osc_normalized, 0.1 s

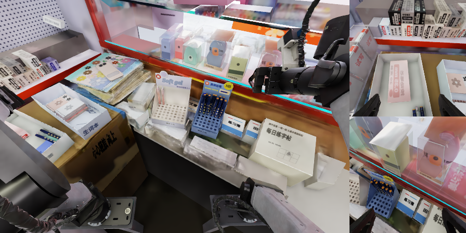R 276 -280 197, 82 -2 -57, -2 -100 0, 93. L 239 544 130, 43 76 -50, 87 -48 1, 80. Camera -82 2 454, 65 -2 -76, -2 -100 1

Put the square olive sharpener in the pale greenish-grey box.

[-0.042, -0.050, 0.010, 0.001, 0.004, -0.049, -1.00, 0.065, -0.167, 0.039, 0.009, -0.010, -0.122, -0.73]
